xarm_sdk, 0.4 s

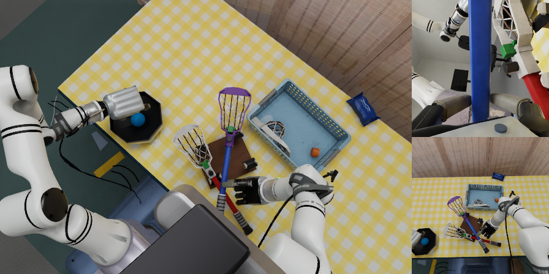R 307 -1 166, -54 84 -7, 16 2 -99, 21, tips -10 78 127, -9 123 134, -15 89 80, -33 88 75, -52 93 72. L 292 373 104, 2 4 -100, 93 -37 0, 63, tips -7 61 131, -6 143 139, 5 90 80, 22 91 75, 41 97 72. Camera 210 -18 1110, 17 16 -97, 67 -74 0
right.set_servo_cartesian([306.8, -0.7, 166.1, -94.0, -8.5, 33.1])
right.set_gripper_position(181)
right.move_thumb(-10.3, 77.9, 127.3)
right.move_index(-8.6, 123.1, 133.9)
right.move_middle(-15.5, 88.7, 80.4)
right.move_ring(-33.3, 87.9, 75.4)
right.move_little(-52.4, 93.3, 72.2)
left.set_servo_cartesian([291.5, 372.8, 103.9, 179.8, -2.6, 68.0])
left.set_gripper_position(550)
left.move_thumb(-7.1, 60.8, 130.6)
left.move_index(-5.9, 142.8, 139.1)
left.move_middle(4.6, 90.3, 80.0)
left.move_ring(22.4, 91.2, 75.2)
left.move_little(41.0, 97.3, 72.3)

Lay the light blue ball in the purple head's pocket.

right.set_servo_cartesian([306.8, -0.9, 165.9, -94.0, -8.6, 33.1])
right.set_gripper_position(0)
right.move_thumb(-10.3, 77.8, 127.3)
right.move_index(-8.6, 122.7, 133.8)
right.move_ring(-33.3, 87.9, 75.3)
left.set_servo_cartesian([288.7, 373.6, 86.0, 180.1, -1.0, 69.5])
left.set_gripper_position(608)
left.move_thumb(-7.0, 61.5, 130.6)
left.move_index(-5.9, 142.6, 139.1)
